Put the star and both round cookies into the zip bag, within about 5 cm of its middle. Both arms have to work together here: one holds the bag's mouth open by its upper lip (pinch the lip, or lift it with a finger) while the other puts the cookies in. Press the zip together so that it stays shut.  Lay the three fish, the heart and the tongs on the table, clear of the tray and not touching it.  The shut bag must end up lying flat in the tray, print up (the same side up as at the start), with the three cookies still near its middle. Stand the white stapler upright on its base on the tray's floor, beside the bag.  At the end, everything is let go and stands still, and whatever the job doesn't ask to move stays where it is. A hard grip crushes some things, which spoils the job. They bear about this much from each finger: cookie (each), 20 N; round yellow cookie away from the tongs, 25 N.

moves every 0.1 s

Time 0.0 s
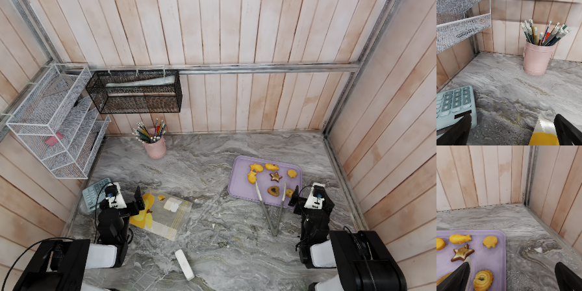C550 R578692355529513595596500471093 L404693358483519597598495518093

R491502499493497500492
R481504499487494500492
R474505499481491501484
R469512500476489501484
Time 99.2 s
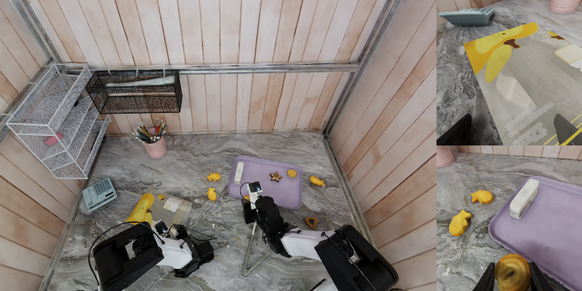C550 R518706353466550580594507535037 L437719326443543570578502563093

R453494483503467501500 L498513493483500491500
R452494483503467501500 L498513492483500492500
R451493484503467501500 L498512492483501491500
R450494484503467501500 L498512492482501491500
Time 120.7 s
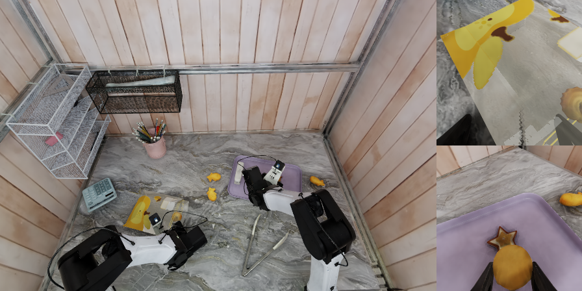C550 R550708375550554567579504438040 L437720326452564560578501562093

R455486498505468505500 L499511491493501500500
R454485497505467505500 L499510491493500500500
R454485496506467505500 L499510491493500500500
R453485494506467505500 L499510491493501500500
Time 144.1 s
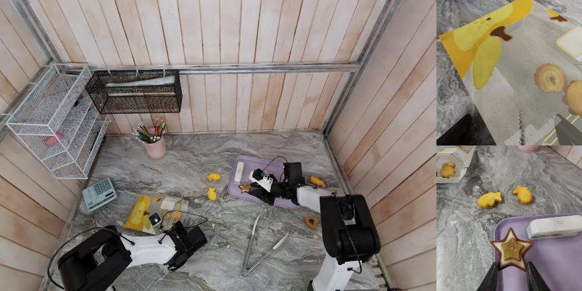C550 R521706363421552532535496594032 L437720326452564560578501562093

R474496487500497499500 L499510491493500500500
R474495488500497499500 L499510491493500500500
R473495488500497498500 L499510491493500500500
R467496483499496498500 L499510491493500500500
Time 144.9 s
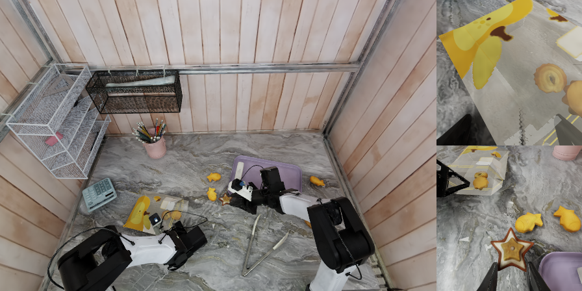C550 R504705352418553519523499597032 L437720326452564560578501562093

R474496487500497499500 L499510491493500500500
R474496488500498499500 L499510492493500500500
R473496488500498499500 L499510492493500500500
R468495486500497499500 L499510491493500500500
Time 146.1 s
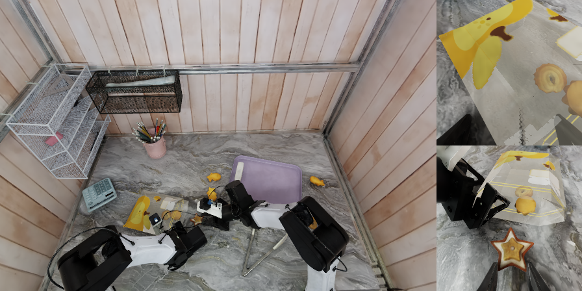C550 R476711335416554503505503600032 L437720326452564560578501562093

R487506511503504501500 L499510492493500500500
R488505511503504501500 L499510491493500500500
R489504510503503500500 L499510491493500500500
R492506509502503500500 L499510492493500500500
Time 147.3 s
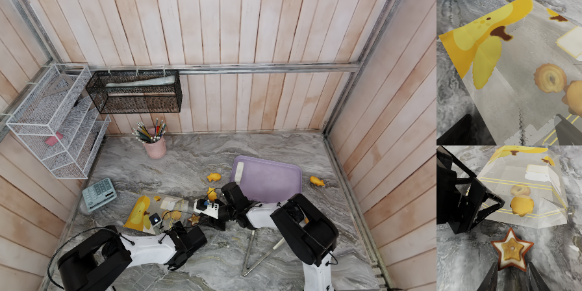C550 R473715337416554505507501600032 L437720326452564560578501562093

R499503502 L499510491493500500500
R500502501 L499510491493500500500
L499510492493500500500
L499510491493500500500
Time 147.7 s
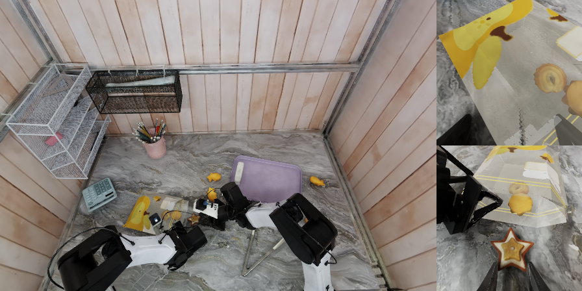C550 R473715338416555506508501600032 L437720326452564560578501562093

L499510491493500500500
L499510492493500500500
L499510491493500500500
L499510491493500500500
R494501500500501501500 L499510491493500500500
R488502501 L499510491493500500500
R483502503 L499510491493500500500
R481499506502502501500 L499510492493500500500
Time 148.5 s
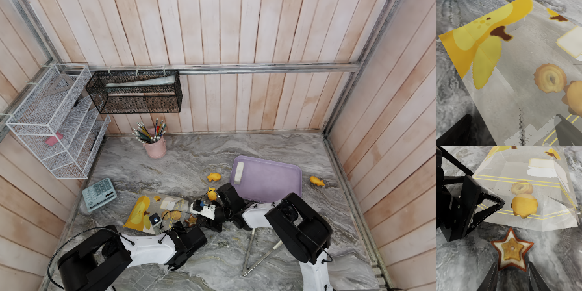C550 R470717337417556504508504600032 L437720326452564560578501562093

R483498508502503502500 L499510492493500500500
R484499508502503502500 L499510491493501500500
R486501507502502501500 L499510492493501500500
R487502507 L499510491493500500500
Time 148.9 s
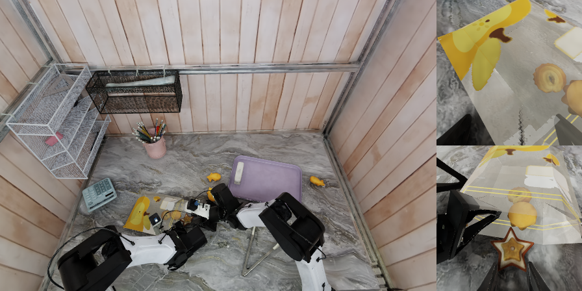C550 R465718338417555506509503600032 L437720326452564560578501562093

R486503507 L499510491493500500500
R484505506 L499510491493500500500
R484505505 L499510491493500500500
R484504505 L499510491493500500500
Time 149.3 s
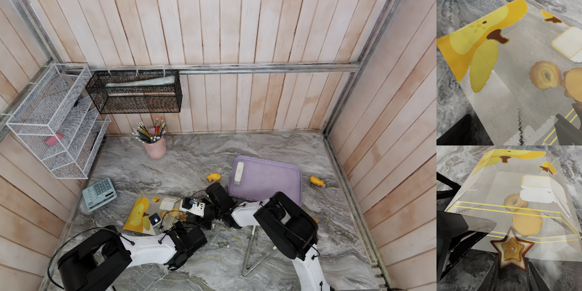C550 R460718340416554507509502600031 L437720326452564560578501562093

R483505505 L499510491493500500500
R483505505 L499510491493500500500
R490506503 L499510492493500500500
R492506503 L499510492493500500500
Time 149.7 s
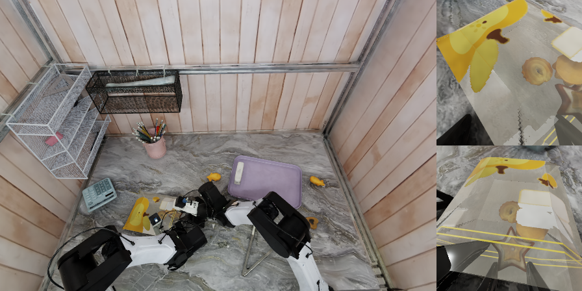C550 R454718342416553507509501600031 L437720326452564560578501562093

R493506501 L499510492493500500500
R492507502 L499510491493500500500
R495507501 L499510491493500500500
R496507501 L499510492493500500500
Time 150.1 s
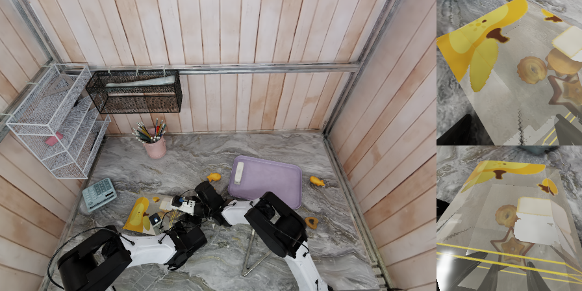C550 R451718342416553507509500600031 L437720326452564560578501562093

R496507501 L499510492493500500500
R494507501 L499510492493500500500
R495508500 L499510492493500500500
R498508499499501498507 L499510492493500500500
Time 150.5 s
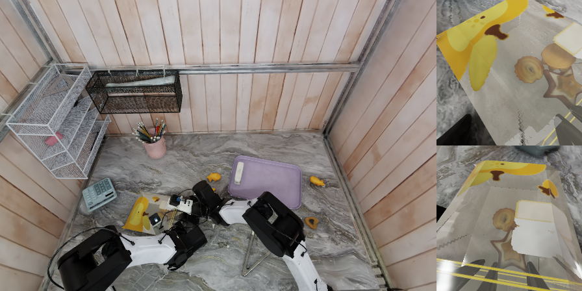C550 R449718343416553507509501600032 L437720326452564559578501562093

R500508499499501498507 L499510492493500500500
R501507499499501499505 L499510492493501500500
R500503501 L499510491493501500500
R501502501 L499510491493501500500
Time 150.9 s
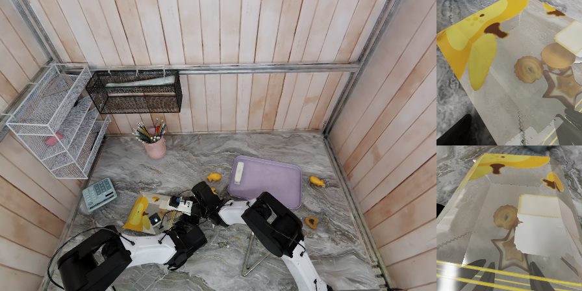C550 R449719342416554507510502600037 L437720326452564559578501562093

R501502501 L499510492493500500500
R501502501 L499510492493500500500
R501502501 L499510491493500500500
R501502501 L499510492493500500500
R501502501 L499510492493500500500
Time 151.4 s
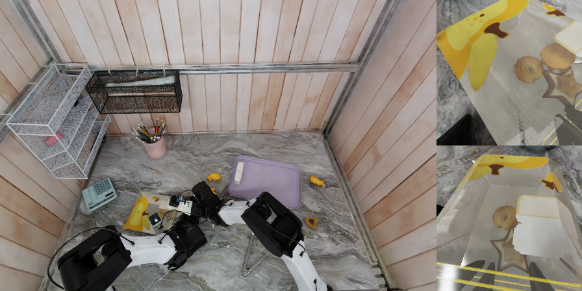C550 R449719343416554508510502599037 L437720326452564559578501562093

R501502500 L499510492493501500500
R501502500 L499510491493501500500
R501502500 L499510491493500500500
R501502500 L499510492493500500500
R501502499 L499510492493500500500
R501502499 L499510492493500500500
R501502499 L499510492493501500500
R501502500 L499510492493500500500
R501502499 L499510492493500500500
R507500499500500501500 L499510492493500500500
R513499499500500502500 L499510492493500500500
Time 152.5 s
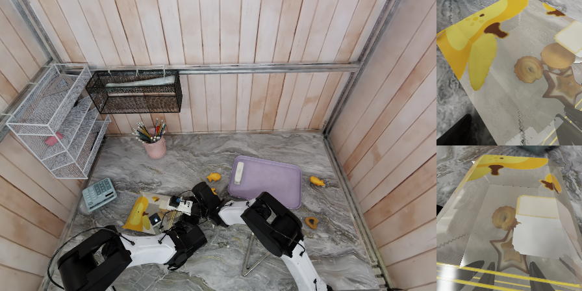C550 R449719343415553508510501599037 L437720326452564559578501562093

R517498498500500503500 L499510492493501500500
R519498495499499503500 L499510492493500500500
R517498496 L499510491493500500500
R512499497 L499510492493500500500
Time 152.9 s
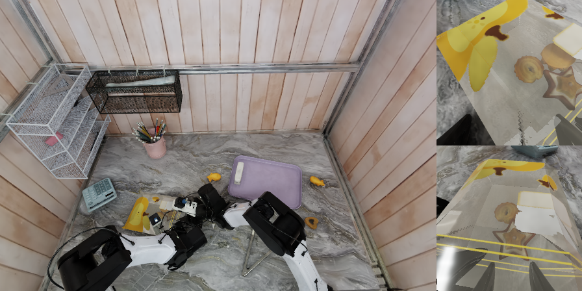C550 R452719342413548508510500600037 L437720326452565559578501562093

R508499498498500502495 L499510491493500500500
R506499498499500506495 L499510491493500500500
R506499498499500510494 L499510492493500500500
R504499500500500512494 L499510492493500500500
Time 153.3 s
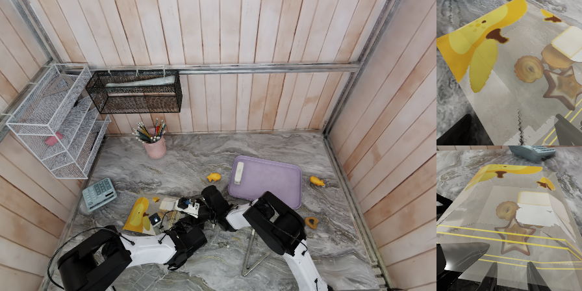C550 R453719342411545509510501599032 L437720326452565559578501562093

R496499500500498509494 L499510492493500500500
R490498502500498506494 L499510492493500500500
R486499503500498503494 L499510492493500500500
R483499504500497501494 L499510492493500500500
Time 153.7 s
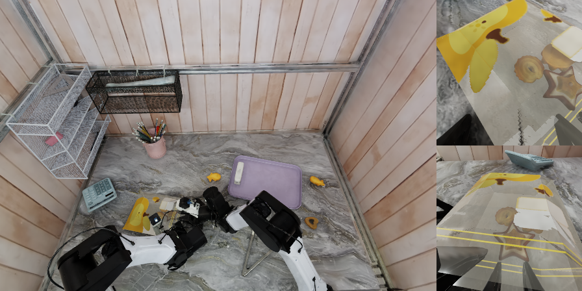C550 R451719343407537508509501600022 L437720326452565559578501562093

R487499503 L499510491493500500500
R487500500 L499510492493500500500
R488500498 L499510492493500500500
R486500498499497499500 L499510492493500500500
